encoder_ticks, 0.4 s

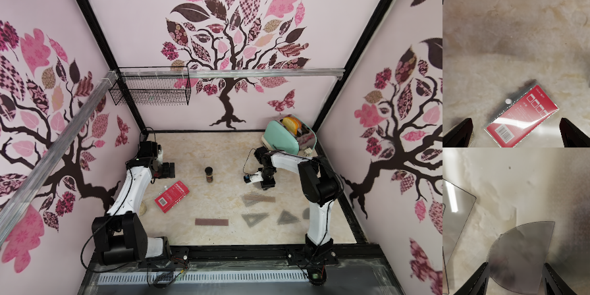R joints 21 117 76 -50 0 -73, 338 -169 13, 0 0 -100, 99 10 0, 55. L joints 6 79 63 -48 2 1, 327 337 165, 45 4 -89, 8 -100 0, 92. Camera -129 64 881, 64 -1 -76, -2 -100 -1
2291,3376,2916,1478,2046,1213,55,2112,2947,2763,1507,2070,2061,92

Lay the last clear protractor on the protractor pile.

2291,3348,2953,1412,2047,1219,51,2112,2947,2763,1507,2070,2061,92
